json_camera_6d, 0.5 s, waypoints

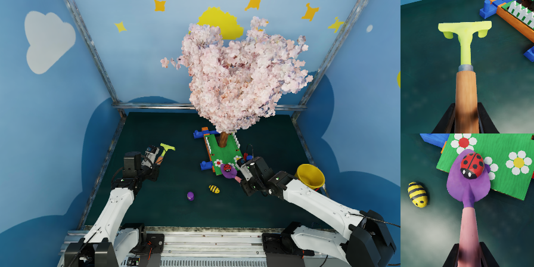R 200 228 826, -27 25 93, 84 -41 35, 22. L -206 148 845, 27 -13 95, 93 28 -22, 22. Camera 870, 1 -64 -77
{"right": {"position": [0.200, 0.228, 0.826], "rotation": [-0.474, -0.875, 0.101, 0.840, -0.414, 0.351], "gripper": 0.022}, "left": {"position": [-0.206, 0.148, 0.845], "rotation": [0.234, -0.952, -0.199, 0.935, 0.276, -0.223], "gripper": 0.022}}

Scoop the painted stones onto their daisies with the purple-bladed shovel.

{"right": {"position": [0.192, 0.219, 0.824], "rotation": [-0.467, -0.881, 0.074, 0.835, -0.412, 0.365], "gripper": 0.000}, "left": {"position": [-0.206, 0.148, 0.845], "rotation": [0.234, -0.952, -0.199, 0.935, 0.277, -0.224], "gripper": 0.000}}
